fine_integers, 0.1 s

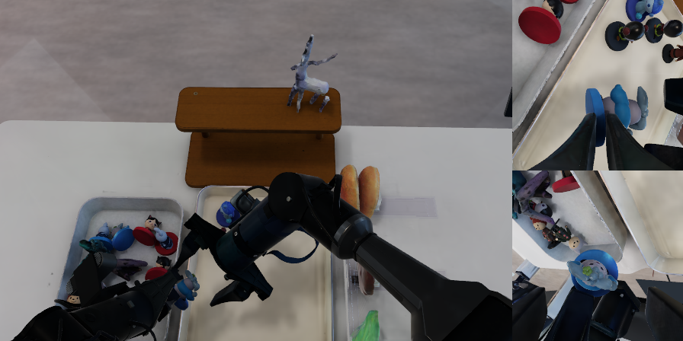R 253 115 154, -26 65 -71, -52 -72 -46, 68. L 229 162 143, 51 -31 -81, 47 -69 55, 7. Camera 5 -12 866, 52 7 -85, 6 -100 -4
25274,11453,15390,-23797,5607,5774,6808,22867,16229,14300,24557,8582,5432,726

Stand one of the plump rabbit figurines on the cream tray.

25272,11452,15386,-23795,5621,5786,6906,22943,15932,14620,24453,8513,5435,0
